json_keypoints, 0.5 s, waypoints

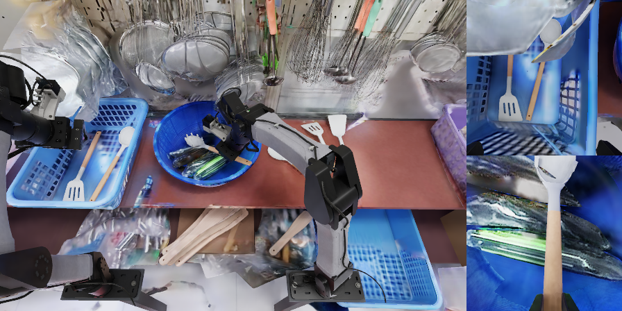R 370 -27 118, 24 28 -93, 80 -59 3, 16. L 276 359 306, 48 2 -87, 0 -100 -3, 92. Camera -119 -38 825, 56 -1 -83, 1 -100 2
{"right": {"points": [341.3, -60.4, 229.9, 355.6, -16.0, 117.8, 384.9, -37.5, 118.9]}, "left": {"points": [217.6, 356.2, 411.0, 276.0, 303.2, 304.6, 275.5, 415.1, 307.5]}}

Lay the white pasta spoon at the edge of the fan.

{"right": {"points": [316.4, -65.2, 273.2, 338.6, -29.8, 160.3, 353.7, -42.9, 160.9]}, "left": {"points": [217.5, 356.2, 411.1, 275.8, 303.1, 304.7, 275.4, 415.1, 307.6]}}
